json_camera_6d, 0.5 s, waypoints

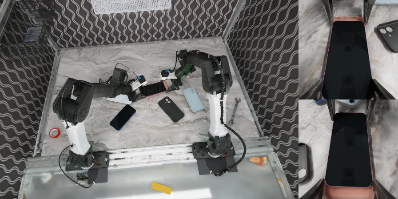R 91 -81 975, -69 54 48, -34 -83 45, 75. L -38 -45 952, 75 7 65, 32 83 -46, 71. Camera 848, -2 -46 -89
{"right": {"position": [0.091, -0.081, 0.975], "rotation": [-0.639, -0.149, -0.755, -0.336, -0.829, 0.448], "gripper": 0.075}, "left": {"position": [-0.038, -0.045, 0.952], "rotation": [0.573, -0.559, -0.599, 0.325, 0.826, -0.461], "gripper": 0.071}}

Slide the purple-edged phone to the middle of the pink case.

{"right": {"position": [0.091, -0.082, 0.975], "rotation": [-0.638, -0.146, -0.756, -0.338, -0.829, 0.445], "gripper": 0.035}, "left": {"position": [-0.039, -0.044, 0.948], "rotation": [0.615, -0.571, -0.544, 0.335, 0.814, -0.475], "gripper": 0.030}}
